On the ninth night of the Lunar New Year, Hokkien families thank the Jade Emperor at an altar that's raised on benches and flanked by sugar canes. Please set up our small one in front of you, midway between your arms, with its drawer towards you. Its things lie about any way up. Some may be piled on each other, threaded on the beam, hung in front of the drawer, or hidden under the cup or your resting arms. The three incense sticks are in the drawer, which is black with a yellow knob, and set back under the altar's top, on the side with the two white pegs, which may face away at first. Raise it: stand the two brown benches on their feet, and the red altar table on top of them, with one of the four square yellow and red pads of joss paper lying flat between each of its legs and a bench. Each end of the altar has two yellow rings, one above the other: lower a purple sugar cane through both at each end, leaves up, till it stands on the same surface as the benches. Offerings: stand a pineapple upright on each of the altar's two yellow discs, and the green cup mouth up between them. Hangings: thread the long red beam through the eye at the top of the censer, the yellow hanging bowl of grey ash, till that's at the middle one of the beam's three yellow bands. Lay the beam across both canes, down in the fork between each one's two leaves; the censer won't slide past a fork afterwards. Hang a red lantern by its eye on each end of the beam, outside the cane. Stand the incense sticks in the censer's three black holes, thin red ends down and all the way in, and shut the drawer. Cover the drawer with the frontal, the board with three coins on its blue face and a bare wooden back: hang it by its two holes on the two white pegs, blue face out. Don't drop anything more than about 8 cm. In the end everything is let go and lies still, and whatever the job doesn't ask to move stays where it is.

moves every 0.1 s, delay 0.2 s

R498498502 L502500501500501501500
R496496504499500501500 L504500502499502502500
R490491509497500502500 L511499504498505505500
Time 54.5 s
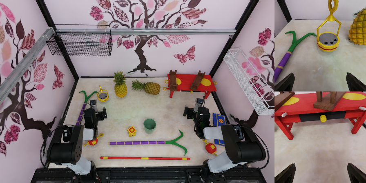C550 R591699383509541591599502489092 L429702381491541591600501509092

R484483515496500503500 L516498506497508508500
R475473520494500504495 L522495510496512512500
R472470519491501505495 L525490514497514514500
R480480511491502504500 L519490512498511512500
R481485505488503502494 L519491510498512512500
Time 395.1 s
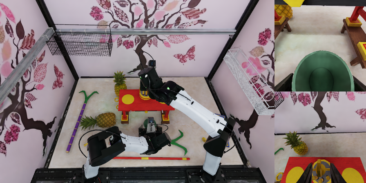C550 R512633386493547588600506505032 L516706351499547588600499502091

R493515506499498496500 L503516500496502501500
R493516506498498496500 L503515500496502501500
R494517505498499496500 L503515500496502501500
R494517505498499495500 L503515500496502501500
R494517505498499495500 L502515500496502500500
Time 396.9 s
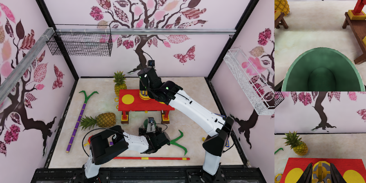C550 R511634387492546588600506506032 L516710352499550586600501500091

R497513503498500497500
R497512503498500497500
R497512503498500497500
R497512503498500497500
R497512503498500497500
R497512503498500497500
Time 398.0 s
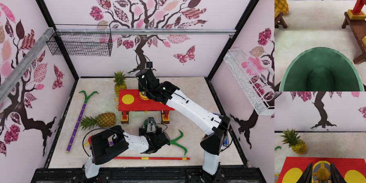C550 R510638388493548587600504506032 L516710352500550586600500500091

hold
hold
hold
R500499499500500499468 L500500500500500500460
R500500500501500500468 L500500500500500500460
R500500500501500500489 L500500500500500500460
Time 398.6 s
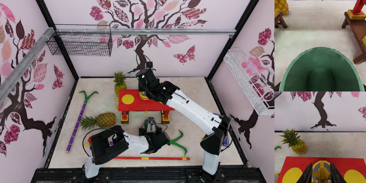C550 R510637388493548587600503506012 L517710352500550586600500500078

R499500500501500500495 L500500500500500500460
R499500500501500500495 L500500500500500500460
R499500500501500500495
hold
hold
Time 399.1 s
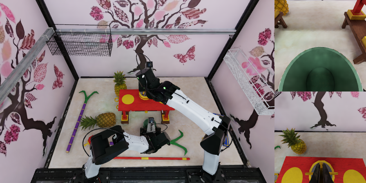C550 R510637388493548587600502506006 L517710352500550586600500500078

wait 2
R500498500 L500495500
R500494500 L500491500
R500486500 L500481500
R501478500 L500470500
R503469500 L502463494499501498490
R507466498 L505457489499501496490
R522473497499501499495 L510455482499503494490
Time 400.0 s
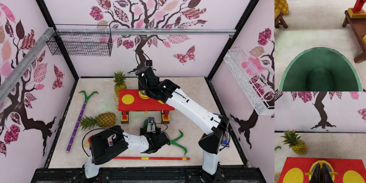C550 R509634388493548587600503507006 L516709352499552585600503499078

R536482497497501497495 L513457476498504493490
R546489497496502495495 L512462472497505494490
R551485493497501497495 L510459476498504495490
R551479489499501499495 L507454480499504495490
R549478488 L506448483501503495490
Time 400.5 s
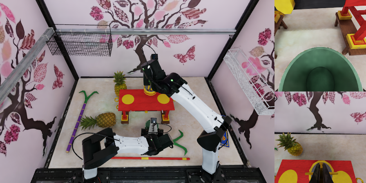C550 R518629390497550586600499504006 L519700344505557582600501493078

R548481489502500501495 L504444489502503495490
R546486491502500501495 L503442493503502495490
R543486493503500501495 L501443496503502495490
R541485494505501503495 L498442499503502495490
R540485494506501503495 L497442502504502495490
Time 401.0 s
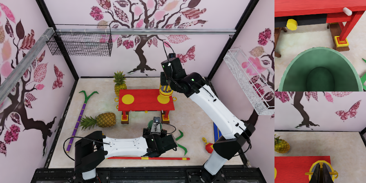C550 R540627387503554584600494500006 L522688338510559580599499488078

R540485493507501503495 L497441504504502495490
R539487494508501504495 L496442508504501495490
R539490494508501504495 L494443512505500495490
R538492494509501504495 L491443516505499495490
R534497495508501504495 L489446521505498496490
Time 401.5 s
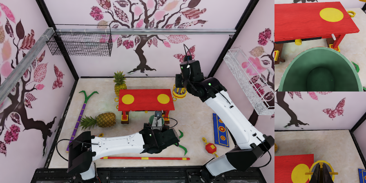C550 R561629384509553584600493494006 L523672340514558580599496485078

R530501495508500504495 L488447525506497496490
R527504496508499504495 L488450526506497496490
R522509496508497504495 L487457530505497498490
R518513496509495504495 L488462533505497499490
R512511497509494504495 L489468533504497500490
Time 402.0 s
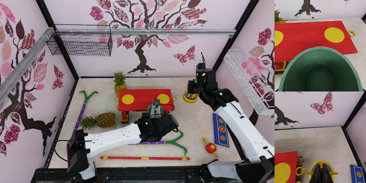C550 R575637381514553584599492489006 L520661348512555582599496489078

R507512498509493504495 L491475535504497501490
R504512500510492505495 L493480535503497502490
R502514500510491505495 L493481535503497501490
R501516499510491505495 L494479538504497499490
R499516500511491506495 L494478540505497498490
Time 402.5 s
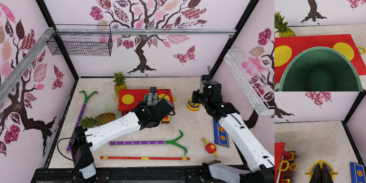C550 R584654377510554583600494492006 L515656364504555583600500495078

R497513501512492506495 L496477540506498497490
R496510502512493506495 L497479538507498496490
R495505504512493505495 L498480534508499495490
R496501505512494505495 L499480530508499494490
R495491506511495504495 L502477521508500494490
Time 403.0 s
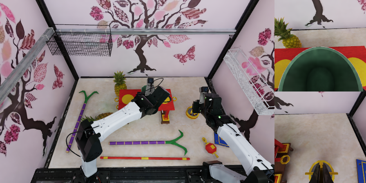C550 R586671373504554584600498497006 L511657378498555583600504500078

R495488507510496504495 L504481512507500494490
R494487508510497503495 L505484505507501494490
R495493507508497503495 L504488503506501495490
R496496506507498502495 L502492502505500496490
R496496506506498502495 L501491501505500496490
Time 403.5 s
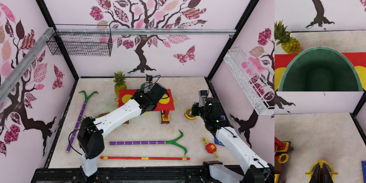C550 R586675374501552586600500499006 L511659382498554584600503500078

R496496506506498502495 L501489502506500495490
R496494506506498502495 L501487502506500495490
R496494506505499502495 L500482500506499495490
R496495506504499502495 L500475498507499494490
R496494505504499502495 L500475498508499494490
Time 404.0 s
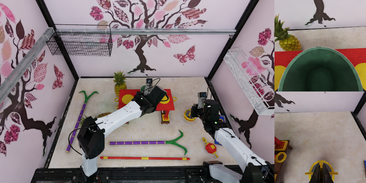C550 R586678374501552586600500500006 L511663382498556583600505499078

R496492505504499503495 L499474499507498494490
R496491505505499503495 L498473499507498494490
R497490505505499503495 L498472499507498494490
R496490505505499502495 L498472499507498494490
R496490504505499502495 L498472499507498494490
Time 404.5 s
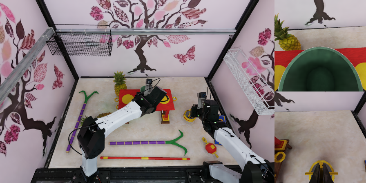C550 R586679374501552585600500500006 L511664382498556583600505499078

R496490504505499502495 L498472499507498494490
R497490504505499502495 L498472499507498494490
R497490505505499502495 L498473499507498494490
R497489505505499503495 L499477500507498495490
R497489505505499503495 L499485501505499497490
R496489505505499503495 L500493502503499499490
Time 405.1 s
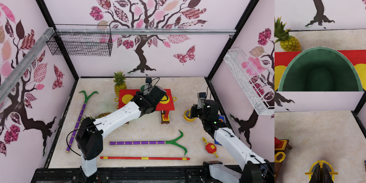C550 R586679374501552585600500500006 L510659381499553585600501500078

R495490504504499502495 L500497502
R495489505505499502495 L500498502
R497489505505499502495 L500498502
R497489505505499502495 L500498501
R497490505505499502495 L500498501
R496490505505499503495 L500498501
R496490505505499503495 L500498501
R497490504504499503495 L500498501
R497490504504499502495 L500498501
R496490504504499502495
R496490504504499502495
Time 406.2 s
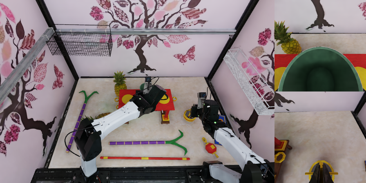C550 R586679374501552586600500500006 L510657382499551586600500501078

R497490504504499502495
R497490504504499502495
R496493504504499502495 L500503500
R496496505504499502495 L500506500
R496499505504499501495 L500511500
R496500505505499501495 L500513499
R496497505505499501495 L501510499
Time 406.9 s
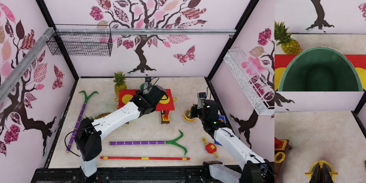C550 R586680374501552585600500500006 L510659382499550586600500501078

R495494506506499501495 L501507500
R495493507506498501495 L501505500
R495494506506498501495 L500507500
R495494505506498501495 L500506500
R496496504505499501495 L500505500
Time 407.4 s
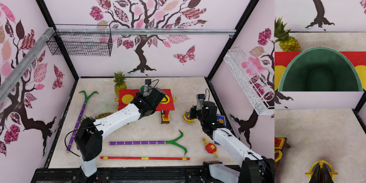C550 R586683374501552586600499499006 L510663382499551586600501501078

R496498504504499501495 L500504500
R496498504503499501495 L500504500
R496498503503498501495 L500503500
R496498502 L500501500
R496498501
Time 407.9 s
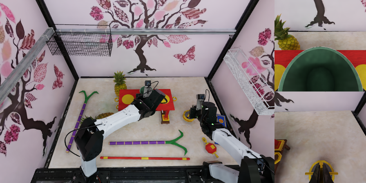C550 R586683375501550587600499499006 L510665382499550587600500501078

R496498501
R496498501
R496498501
R496498501
R496498501
R496498501
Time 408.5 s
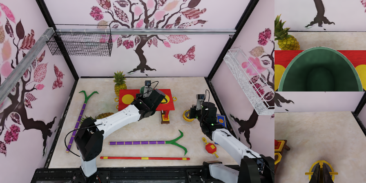C550 R586683375501549587600499499006 L510665382499550587600500501078

R497498501
R497498501
R497498501
R497498501
R497498501
R498498501
R499498501
R499498501
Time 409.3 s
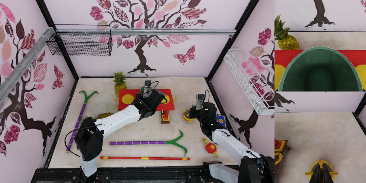C550 R585683375500548587600499500006 L510665382499550587600500501078

R500498501
R500498501
R500498501
R500498501
R500498501
hold
R500498501
R500498500500501500527 L499501499500500500514
R500498500500501500527 L499501499500500500514
R501499500500501500519 L500501500500500500513
L500503500
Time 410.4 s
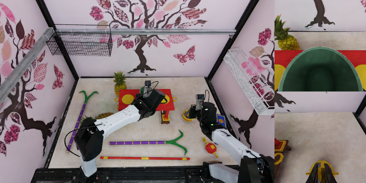C550 R584682376499548588600499501031 L510664382499549587600499501090

R502501499 L501506500
R502502499 L501507500
R502502498 L501505496
R502502497 L501503492
R502501496 L501497482
R502500494 L500493474498501502500
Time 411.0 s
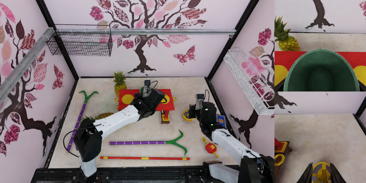C550 R584682376499547588600500501032 L510662381500548588600498501091

R502498490 L499491469497500503500
R502496486 L497492467497499503500
R502498482497501500500 L496494468496498504500
R502501479495501500500 L496493469496498504500
R502502472494501500500 L494489474496499500500
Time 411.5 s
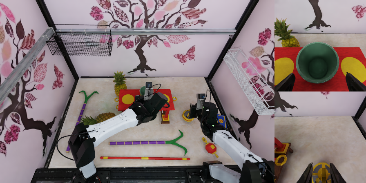C550 R584678375499544590600500501032 L512656371502547588600498499091

R502502467493501500500 L492486479495500497500
R510507464487503498500 L488485488493502491500
R518514464480504497500 L488485495491504486500
R526523466473506495515 L484488504489506481500
R531523467470507495515 L482492510487507479500
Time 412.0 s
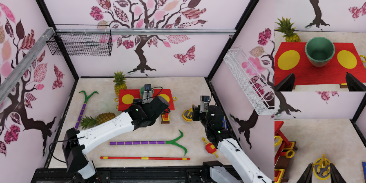C550 R584672366498543590600500502032 L509649362506549587600492498091

R529525468470506495518 L481501516487509479500
R526529468469505496511 L483509520488511479500
R518527471473503497506 L492514517490511484500
R516525473475503498511 L494514519492513486500
R516523475476503499511 L494512521495514487500
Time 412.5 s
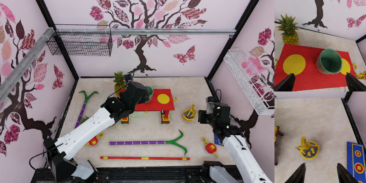C550 R596678358510569572599493492057 L494643370521553582593464499091

R517520478478504500506 L492511521496513488500
R517521479478504501510 L488511523499513489500
R516521479478504502510 L490510524501515490500
R515519481479504502505 L491510522502515491500
R515520481479504503511 L490510523503516492500
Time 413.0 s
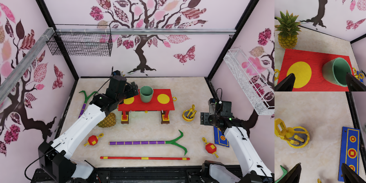C550 R603685354514583554599491488076 L484647380534552578587451494091

R516521481479505504511 L490512524505517492500
R514519481480505505506 L491514523504516493500
R514520481479505506505 L489519525505516494500
R515520481479505507505 L489521526506518494500
R514519481480505507500 L489521523506517494500
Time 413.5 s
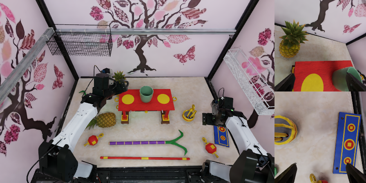C550 R610693352514593535598492482089 L473650389545544578582445484091

R514520480480504508500 L487522523508518494500
R513520479480504509500 L487522522510519494500
R511518480482503509500 L488520520510518495500
R510517480483503509500 L486522519512519495500
R510515480484503510500 L486522518515520496500
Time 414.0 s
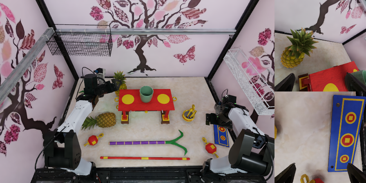C550 R619701350509598516597495476091 L462658399556535575576442471091

R508512482485502509500 L487520515515519496500
R510511484488501508500 L486524514517520499500
R510509486490500507500 L486524513520521500500
R515508488493500506500 L486526512524521503500
R517507491494499504500 L487527510525521505500
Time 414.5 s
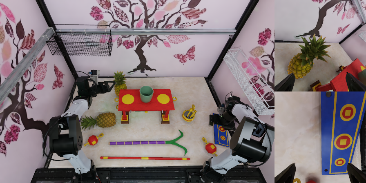C550 R625707349504600506596498473091 L453665407568521571569447450091

R518507493496499503500 L492523507527520507500
R518506496497498503500 L496518506528519509500
R513505492496499502500 L499515507529517510500
R506503488494499502500 L501514507529515511500
R499501486494499503500 L504516506526513511500
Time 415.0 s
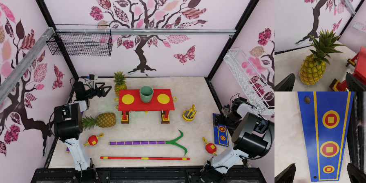C550 R634709350504600506596498472091 L448675411577509564562465430091

R497501486493499503500 L505518505523511510500
R497501486493499503500 L508514505516508507500
R497501486493500503500 L511511505510507505500
R496501486494500504500 L512510505505506503500
R496501487494500504500 L513510506502505502500
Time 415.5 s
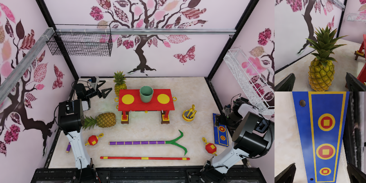C550 R635709350505600507596497473091 L448678415581501558558493419091

R496501487494500504500 L512515506499505500500
R497501487493500503500 L509518504497504500500
R497501486493501503500 L508519505497503500500
R497501486493501503500 L508518505497503499500
R496501486494501504500 L507518506496503499500
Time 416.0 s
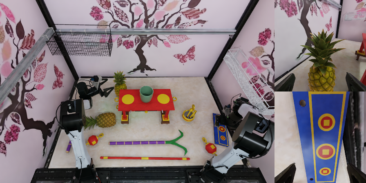C550 R635709350505600507596497473091 L452676416583499556556500417091

R496501486494500504500 L505518505496503499500
R496501486493500504500 L503517504496502499500
R496501486493500503500 L502518503496502499500
R496501486493501503500 L502518503496502499500
R496501486493501503500 L502518503496503499500
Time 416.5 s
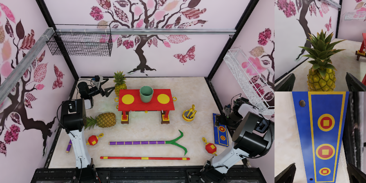C550 R635709350505600507596497473091 L453676417583499556556501417091

R495501486493501504500 L502518503495503499500
R495501486494501504500 L502518503495503499500
R495501486494501504500 L502518503495503499500
R495501486493501504500 L502518502495503499500
R496501486493501503500 L503519502495503499500
R496501486493501503500 L503519502495503499500
R496501486493501503500 L503519502495503499500
R495501486493501504500 L502519502495503499500
R495503486494501504500 L506518504495503499500
R495506487494501504500 L509516505495503499500
R496508487494501504500 L515512509496503499500
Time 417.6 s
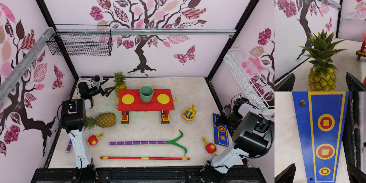C550 R635709350504600506596497473091 L453678417583499556556500417091

R496510486494501504500 L519511512496502499500
R497512487494501504500 L521513515496501499500
R497514487495500504500 L521515515495501499500
R496517486494500504500 L519516516495500499500
R495517485494500504500 L516516515495500499500
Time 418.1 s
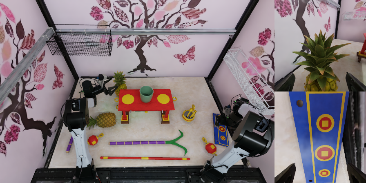C550 R636711350504600506596498473091 L461677421585498553553502415091

R494514486495500504500 L512515512495500500500
R495511486495500504500 L509515510495500500500
R495509487495500504500 L508515509495500500500
R494509487495500504500 L508515509495500500500
R493508486494500504500 L509517509495501500500
